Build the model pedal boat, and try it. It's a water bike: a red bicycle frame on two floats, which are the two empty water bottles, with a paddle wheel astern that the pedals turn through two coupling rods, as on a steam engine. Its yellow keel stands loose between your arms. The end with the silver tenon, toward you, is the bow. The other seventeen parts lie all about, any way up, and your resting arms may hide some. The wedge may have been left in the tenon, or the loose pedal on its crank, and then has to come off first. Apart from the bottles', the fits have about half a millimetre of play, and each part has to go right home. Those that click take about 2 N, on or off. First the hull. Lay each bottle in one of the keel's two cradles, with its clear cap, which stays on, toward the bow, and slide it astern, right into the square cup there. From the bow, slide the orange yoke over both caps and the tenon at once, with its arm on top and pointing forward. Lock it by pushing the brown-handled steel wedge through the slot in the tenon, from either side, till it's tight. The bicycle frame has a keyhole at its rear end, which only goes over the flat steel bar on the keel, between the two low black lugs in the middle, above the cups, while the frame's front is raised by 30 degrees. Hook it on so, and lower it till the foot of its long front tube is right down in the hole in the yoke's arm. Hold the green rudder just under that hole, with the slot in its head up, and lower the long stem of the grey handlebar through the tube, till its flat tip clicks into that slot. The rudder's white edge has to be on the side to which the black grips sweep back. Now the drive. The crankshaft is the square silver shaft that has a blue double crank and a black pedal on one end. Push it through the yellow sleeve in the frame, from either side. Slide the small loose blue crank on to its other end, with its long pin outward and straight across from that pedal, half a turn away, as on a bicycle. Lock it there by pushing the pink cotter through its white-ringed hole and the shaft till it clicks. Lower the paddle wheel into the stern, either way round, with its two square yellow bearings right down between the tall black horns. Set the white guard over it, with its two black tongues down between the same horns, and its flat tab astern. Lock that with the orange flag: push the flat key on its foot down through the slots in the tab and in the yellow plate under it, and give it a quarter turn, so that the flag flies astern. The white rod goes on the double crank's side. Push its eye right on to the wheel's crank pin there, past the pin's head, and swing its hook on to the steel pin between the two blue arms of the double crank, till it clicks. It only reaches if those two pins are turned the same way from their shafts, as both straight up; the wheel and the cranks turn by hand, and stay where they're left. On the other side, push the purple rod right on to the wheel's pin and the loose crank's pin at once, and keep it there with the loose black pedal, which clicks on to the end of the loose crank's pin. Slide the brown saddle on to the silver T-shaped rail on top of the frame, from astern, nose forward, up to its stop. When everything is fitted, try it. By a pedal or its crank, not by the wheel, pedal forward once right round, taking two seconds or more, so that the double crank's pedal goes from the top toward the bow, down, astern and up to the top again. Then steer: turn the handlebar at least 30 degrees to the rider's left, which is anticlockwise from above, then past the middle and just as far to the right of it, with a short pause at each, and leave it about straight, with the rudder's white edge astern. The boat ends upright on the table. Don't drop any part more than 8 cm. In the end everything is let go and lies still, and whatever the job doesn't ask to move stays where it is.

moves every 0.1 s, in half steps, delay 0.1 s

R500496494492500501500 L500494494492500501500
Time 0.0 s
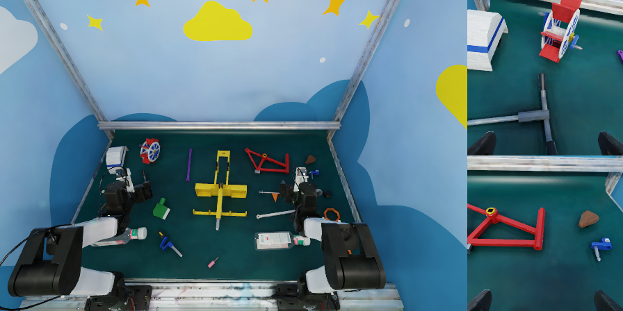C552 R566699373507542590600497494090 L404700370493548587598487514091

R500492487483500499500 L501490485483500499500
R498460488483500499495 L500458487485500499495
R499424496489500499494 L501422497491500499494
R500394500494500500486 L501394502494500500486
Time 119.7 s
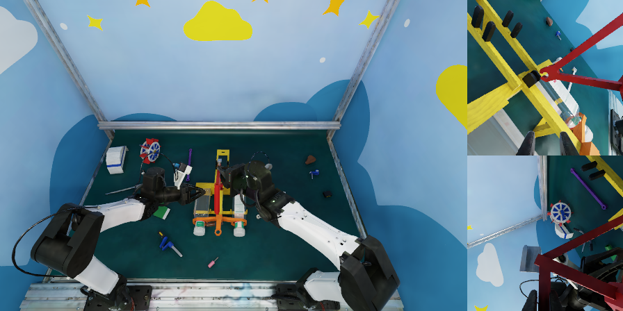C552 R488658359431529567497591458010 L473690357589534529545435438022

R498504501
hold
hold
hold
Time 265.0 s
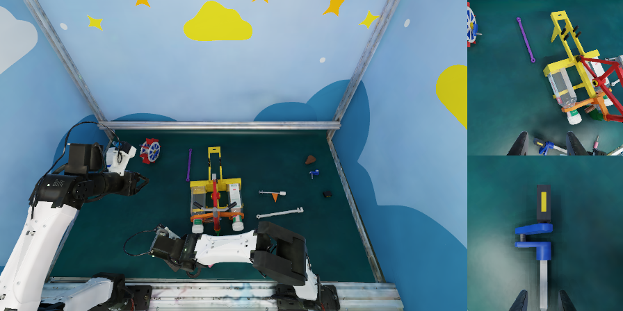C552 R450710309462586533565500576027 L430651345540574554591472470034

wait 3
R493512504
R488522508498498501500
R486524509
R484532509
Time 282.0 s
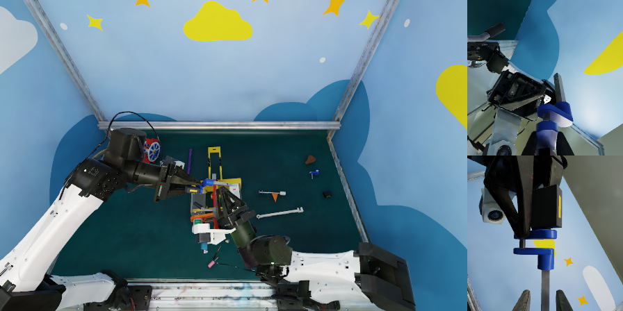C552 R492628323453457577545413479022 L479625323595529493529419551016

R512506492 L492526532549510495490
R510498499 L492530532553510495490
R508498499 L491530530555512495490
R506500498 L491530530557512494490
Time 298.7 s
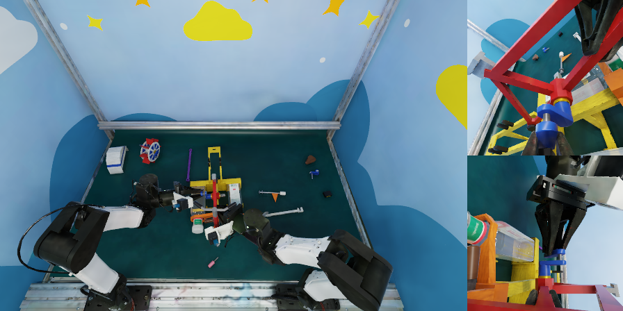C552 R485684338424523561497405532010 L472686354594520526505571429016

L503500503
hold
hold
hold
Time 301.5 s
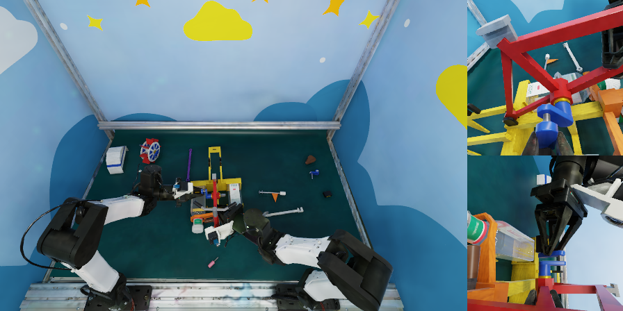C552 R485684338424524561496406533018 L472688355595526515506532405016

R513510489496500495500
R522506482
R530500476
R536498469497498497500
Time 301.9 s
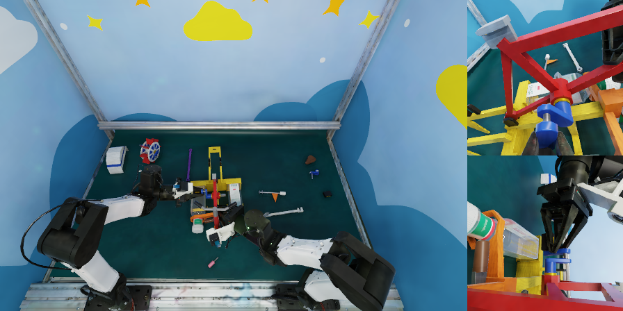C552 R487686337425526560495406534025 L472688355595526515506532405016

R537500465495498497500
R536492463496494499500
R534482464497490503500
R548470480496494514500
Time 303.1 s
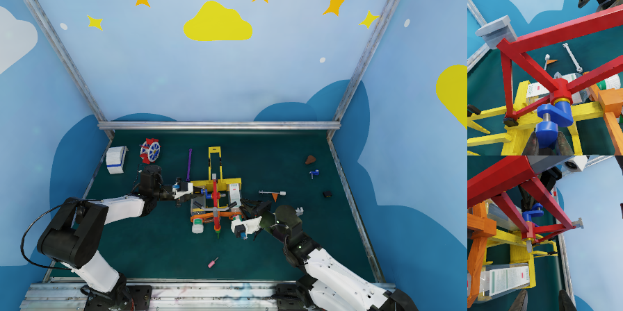C552 R509676340429524566509410543029 L472688355595526515506532406016

R549438547477522520500
R552442542475522519500
R548452537475520519500
R552454536475522519506
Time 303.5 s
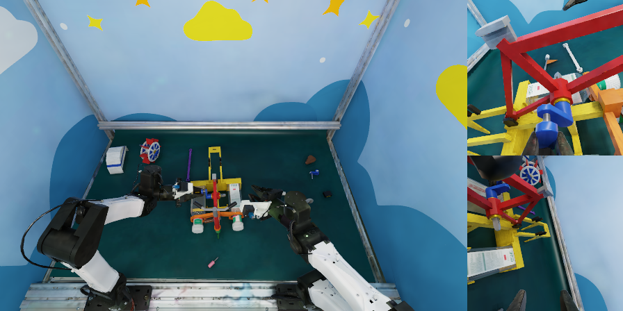C552 R518669348438527573522416549030 L472688355595526515506532406016

R556458536471524522506
R550460530477522520500
R551458534480524523500
R554460537482524523500
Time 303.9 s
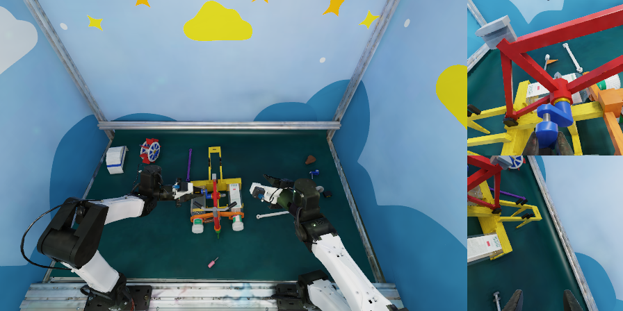C552 R527665355446532578535425555035 L472688355595526515506532406016

R552462536486522521500
R555460539488524523507
R555462541489526525507
R550464538490524522500
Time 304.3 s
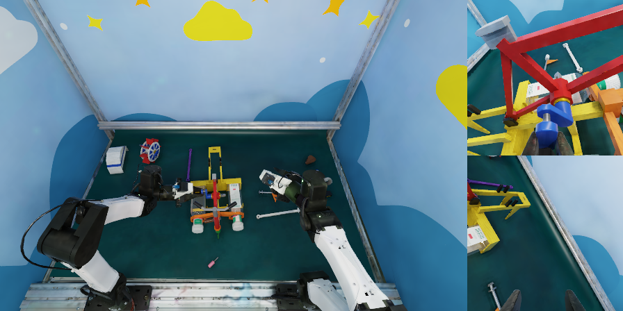C552 R536663361454535582549433556040 L472688355595526515506532406016

R554464543495524523500
R560466548497526524500
R557468547499524521500
R558470550501526523507
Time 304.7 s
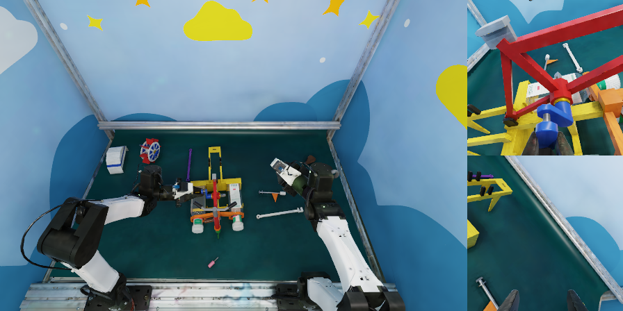C552 R546664367463538585563443553042 L472688355595526515506532406016

R559470552503526522507
R564472553505528522500
R567478556504528520500
R569482557506530519500
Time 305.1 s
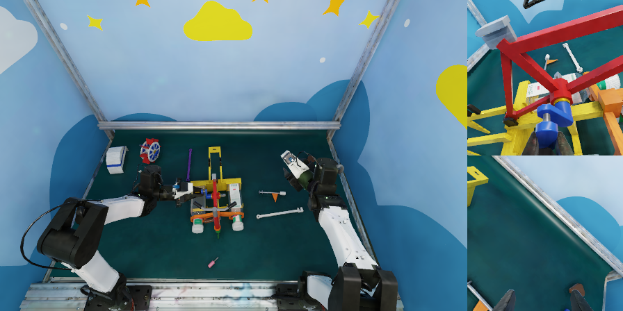C552 R555668374471541586574453547049 L472688355595526515506532406016

R574486558506530519500
R573494556508530518506
R572498554509530520506
R572500554511530520500
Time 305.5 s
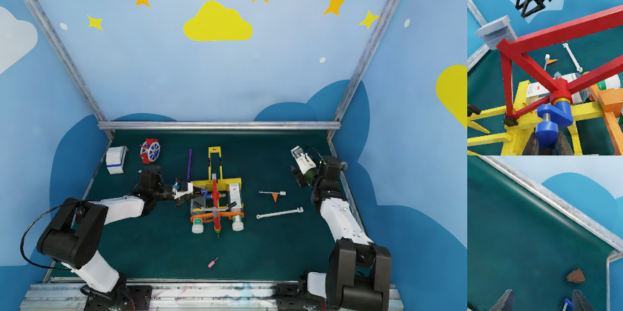C552 R565675381480544587584462538053 L472688355595526515506532406016

R553484541513522513500
R555486539513522513500
R559490538513524513500
R572508542509528516500
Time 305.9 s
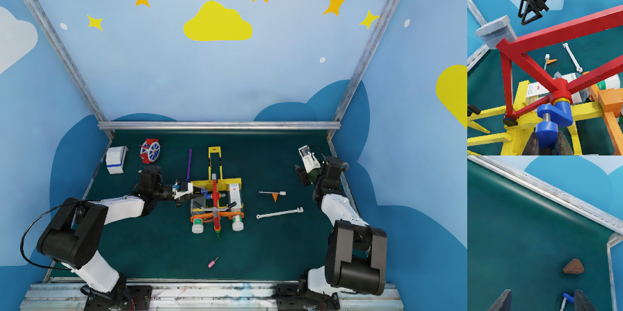C552 R573681385486545588591470530054 L472688355595526515506532405016

R560500535508524512500
R559498531511524513500
R562498530513526513500
R574512533511530515500
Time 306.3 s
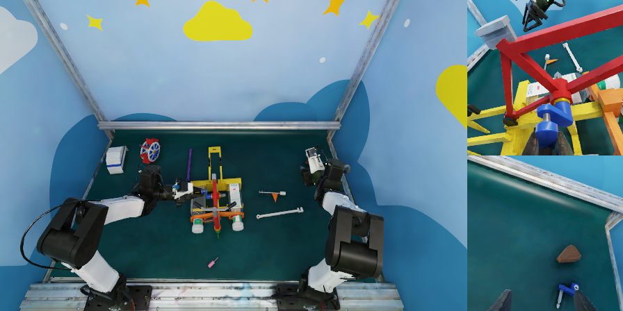C552 R580690388492547588595478520054 L472688355595526515506532405016

R561504526510524511500
R558506523512524511500
R559508521513528513500
R567524518511532515500
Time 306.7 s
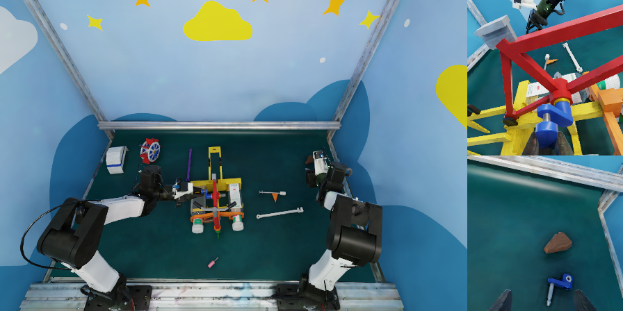C552 R588697389499548588598485509054 L472688355595526515506532405016

R554516512510526511500
R539516504509524510500
R527514498509520510500
R521524493508520510500
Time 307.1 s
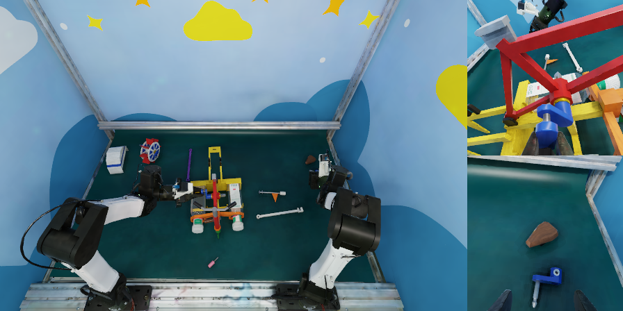C552 R594704390506549587600492498054 L472688355595526515506532405016

R518526492505518509500
R515516499504516507500
R510504505506512504500
R507500508508510504500
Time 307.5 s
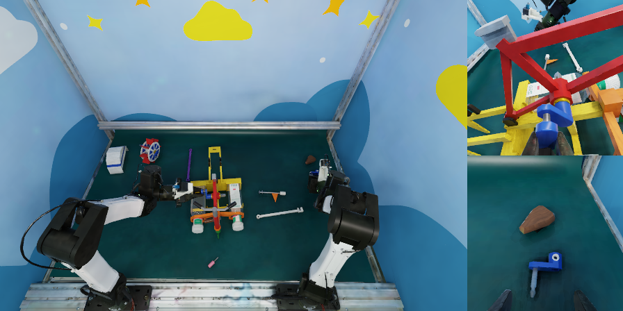C552 R595710388509551586600497491054 L472688355595526515506532405016

R503502510505508503500
R501506508505506503500
R499506509505506503500
R501506508505506503500
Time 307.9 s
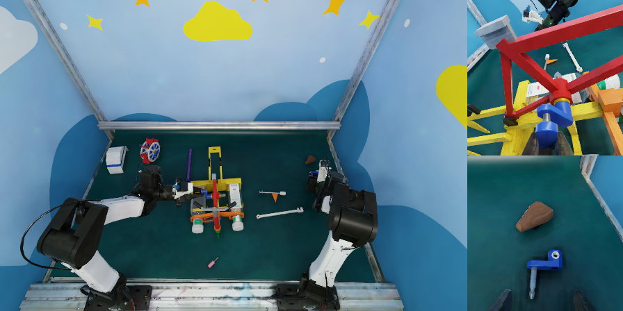C552 R595713388511551585599498488054 L472688355595526515506532405016

R500500506504506501500
R502494506506504500500
R504490505506504500500
R506488504506504498500
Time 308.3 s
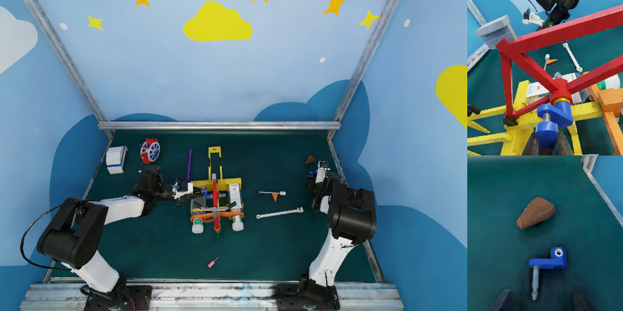C552 R594714388511551585599499488054 L472688355595526515506532405016

R506490504
R506492504
R503492503
R503494503
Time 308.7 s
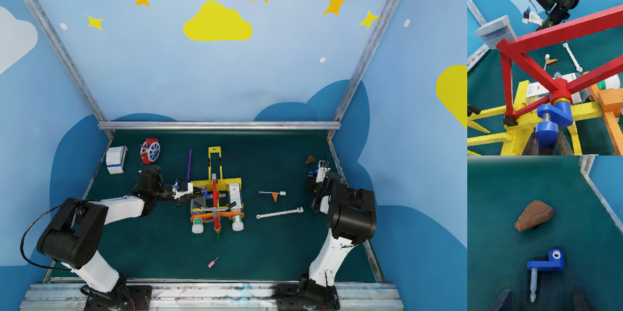C552 R595713389512550586599499486054 L472688355595526515506532405016

hold
hold
hold
hold
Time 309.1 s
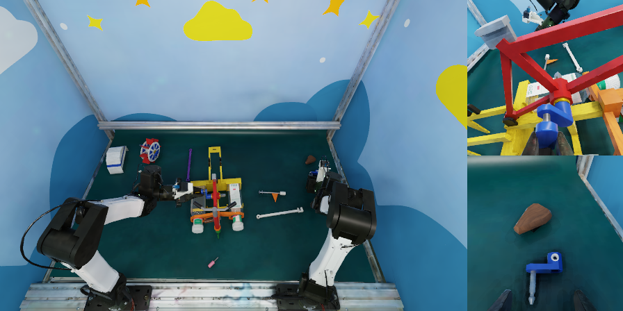C552 R595713389513549586599499486054 L472688355595526515506532405016

R498506513501498502500
R499510523503498501500
R499508528
R502496533506498500500
R508490531
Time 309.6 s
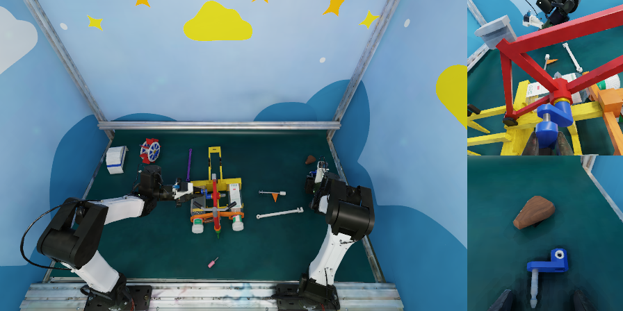C552 R595716390512550586599500486054 L472688355595526515506532405016

R510494530
R509496527504500499500
R506498525
R506502523
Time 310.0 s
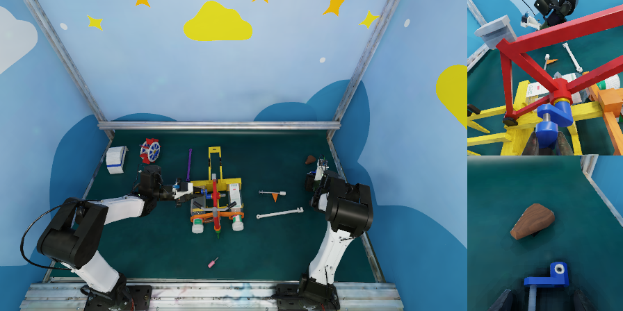C552 R595717394512548587599499486054 L472688355595526515506532405016

R505502522
R505502515
R503502510
R502502506
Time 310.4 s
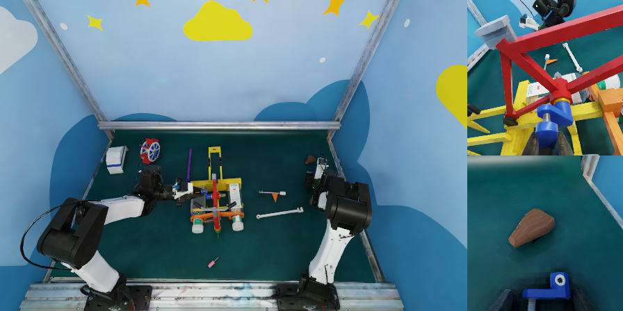C552 R596717396512547587599500486054 L472688355595526515506532405016

R502502506
R502504506
R501504504
R500502500
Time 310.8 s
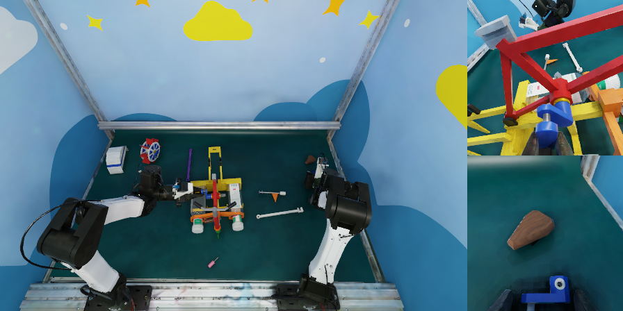C552 R596717397512547587599500486054 L472688355595526515506532405016

hold
R499504498
R499504498
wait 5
R499502498498500501475
R499502498498500501475
